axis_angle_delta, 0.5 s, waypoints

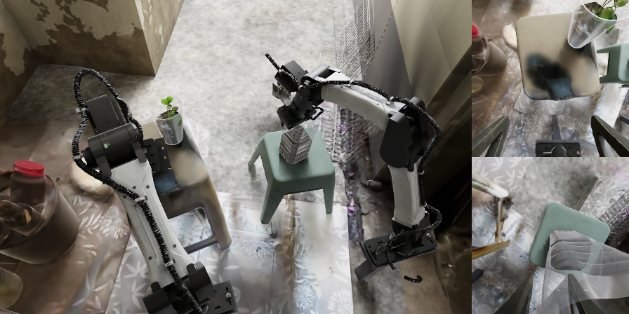R 423 -103 460, 26 6 -96, 27 -96 1, 41. L 274 341 642, 48 -1 -88, 0 -100 1, 94. Camera -163 238 1264, 53 -15 -84, -27 -96 0

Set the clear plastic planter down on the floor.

right position: 0.1 0.1 0.1; rotation: 0.44 -0.90 0.00 0.6; gripper: 0.0
